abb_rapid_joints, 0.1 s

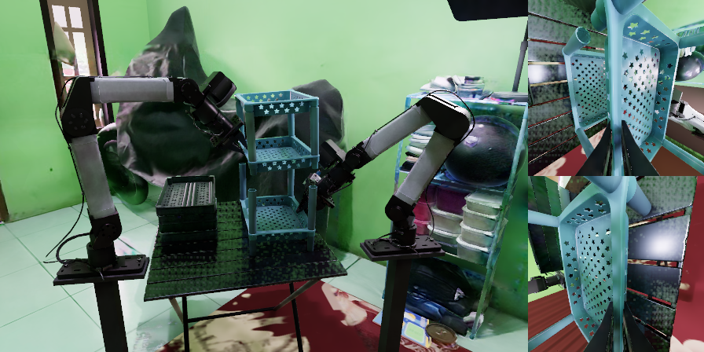R joints 51 67 26 -10 -15 59, 151 -144 66, 19 64 -74, 2 -76 -65, 12. L joints -67 84 83 -45 2 -75, 155 22 260, 24 -65 -72, 3 -74 67, 12. Camera -832 102 504, 94 -13 -31, -13 -99 0
T_ROB_R: MoveAbsJ [51.1,67.0,26.3,-9.6,-14.8,59.0], vmax, fine, tool0;
T_ROB_R: g_MoveTo 11.9;
T_ROB_L: MoveAbsJ [-67.2,84.2,82.6,-44.9,2.0,-75.3], vmax, fine, tool0;
T_ROB_L: g_MoveTo 11.9;

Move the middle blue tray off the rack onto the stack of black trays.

T_ROB_R: MoveAbsJ [51.2,67.0,26.2,-10.7,-14.0,58.5], vmax, fine, tool0;
T_ROB_R: g_MoveTo 0.0;
T_ROB_L: MoveAbsJ [-67.6,84.0,82.5,-44.5,1.5,-75.3], vmax, fine, tool0;
T_ROB_L: g_MoveTo 0.0;
